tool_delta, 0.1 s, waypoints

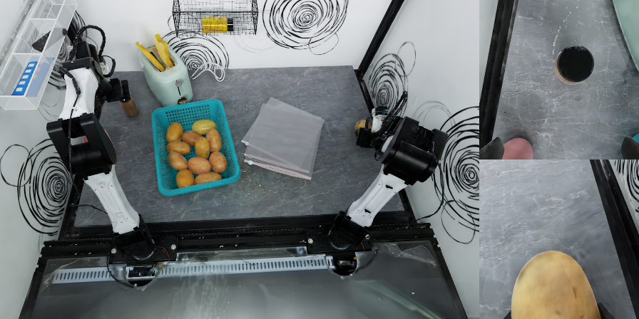R 484 869 615, -4 62 78, 100 8 -1, 58. L -431 733 655, -11 91 41, 97 0 26, 91. Camera 901, 1 87 49, 100 -1 0

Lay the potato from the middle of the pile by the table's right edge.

R502501499500500500520 L499500500500501500500
